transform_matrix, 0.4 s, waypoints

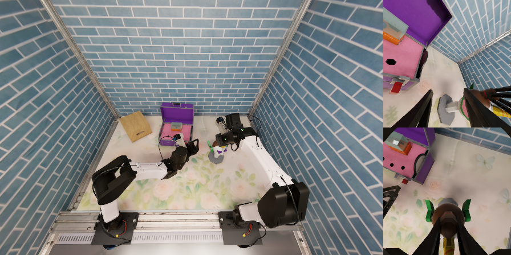R 363 -231 193, 49 17 -85, 33 -94 1, 28. L 373 -82 151, 87 -46 -20, -16 -64 75, 55. Camera -54 -58 801, 64 -1 -77, -1 -100 1
right matrix: 0.805 0.329 0.494 0.363 0.283 -0.944 0.168 -0.231 0.521 0.005 -0.853 0.193; gripper: 0.028
left matrix: 0.471 -0.163 0.867 0.373 0.622 -0.636 -0.457 -0.082 0.626 0.755 -0.198 0.151; gripper: 0.055

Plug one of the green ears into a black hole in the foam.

right matrix: 0.804 0.329 0.495 0.363 0.283 -0.944 0.167 -0.231 0.522 0.006 -0.853 0.193; gripper: 0.017
left matrix: 0.601 -0.077 0.795 0.304 0.794 -0.057 -0.605 -0.149 0.092 0.995 0.027 0.127; gripper: 0.054
